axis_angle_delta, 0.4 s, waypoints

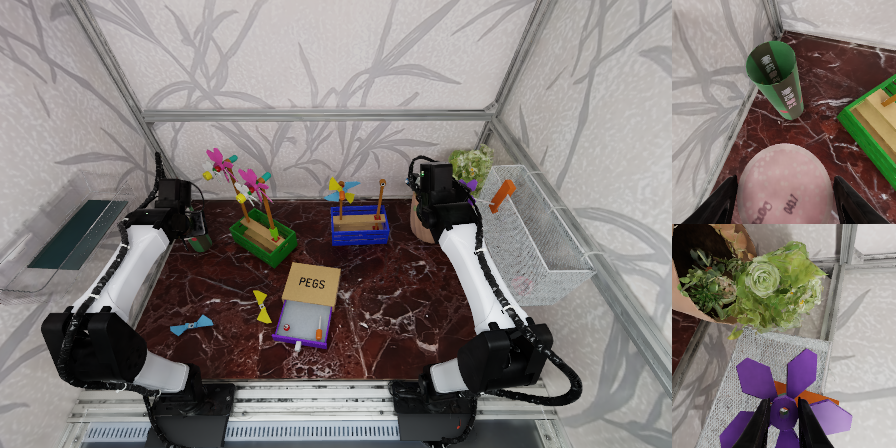R 395 -377 363, 66 -64 -39, 26 -30 92, 21. L 388 366 253, 56 37 -74, 37 -91 -17, 67. Camera -134 -61 878, 65 0 -76, -1 -100 0

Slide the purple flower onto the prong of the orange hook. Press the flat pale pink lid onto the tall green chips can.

right gripper: 0.0
left position: 9.5 5.3 0.1; rotation: -0.29 -0.26 0.92 20.8; gripper: 2.6
